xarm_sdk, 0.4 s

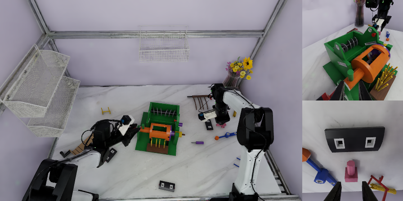R 411 -343 56, 1 -26 -96, 100 -1 2, 30. L 322 118 148, 57 -78 -26, -81 -59 -3, 23. Camera -116 60 878, 64 -2 -77, -2 -100 0
right.set_servo_cartesian([410.6, -343.1, 56.0, 179.0, 15.3, 89.2])
right.set_gripper_position(265)
left.set_servo_cartesian([322.5, 117.9, 147.8, -174.2, -74.7, -59.5])
left.set_gripper_position(206)

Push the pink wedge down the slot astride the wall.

right.set_servo_cartesian([409.8, -348.3, 31.1, 179.6, 14.9, 89.7])
left.set_gripper_position(211)
